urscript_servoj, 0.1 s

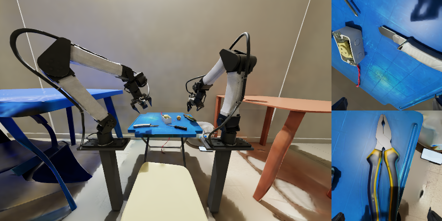R joints 11 88 55 -27 -2 -4, 360 -232 94, 48 14 -87, 27 -96 0, 84. L joints -38 62 49 -49 1 116, 206 148 149, 37 -29 -88, -36 83 -43, 88. Camera -417 2 301, 97 0 -26, 0 -100 0
servoj([0.1923, 1.5411, 0.9525, -0.4734, -0.0375, -0.0632]) # right
rq_move(22) # right
servoj([-0.6632, 1.0759, 0.8477, -0.8589, 0.0094, 2.0200]) # left
rq_move(10) # left

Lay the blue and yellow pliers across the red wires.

servoj([0.2101, 1.5746, 0.9371, -0.4408, -0.0234, -0.0488]) # right
rq_move(26) # right
servoj([-0.6372, 1.0288, 0.8105, -0.8631, 0.0050, 2.0231]) # left
rq_move(11) # left
